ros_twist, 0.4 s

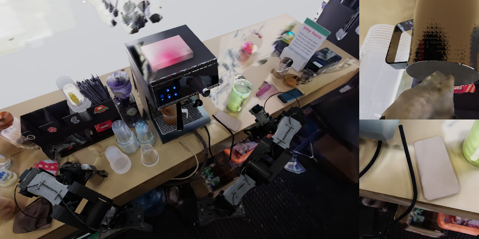R 332 -424 166, 55 41 -73, 58 -81 -1, 92. L 187 355 145, 55 -34 -77, 35 92 -16, 52. Camera -105 -42 959, 54 -4 -84, -9 -100 -1

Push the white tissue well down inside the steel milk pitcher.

right_twist: {linear: {x: 0.000, y: 0.000, z: 0.000}, angular: {x: 0.00, y: 0.00, z: 0.00}}
right_gripper: {position: 0.092}
left_twist: {linear: {x: 0.000, y: 0.000, z: 0.001}, angular: {x: 0.00, y: 0.00, z: 0.01}}
left_gripper: {position: 0.050}
